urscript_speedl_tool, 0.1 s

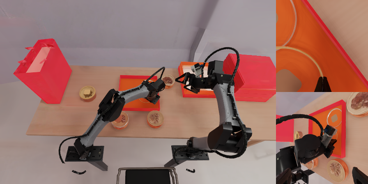R 263 639 494, -64 63 44, 71 71 3, 92. L 124 880 534, 17 93 32, 80 6 -60, 3. Camera 909, 2 83 56, 100 -3 0

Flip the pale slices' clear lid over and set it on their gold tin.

speedl(in_tool([0.000, 0.000, 0.000, 0.00, 0.00, 0.00]), a=5) # right
rq_move(0) # right
speedl(in_tool([0.015, -0.004, -0.024, -0.02, 0.06, -0.03]), a=5) # left
rq_move(255) # left
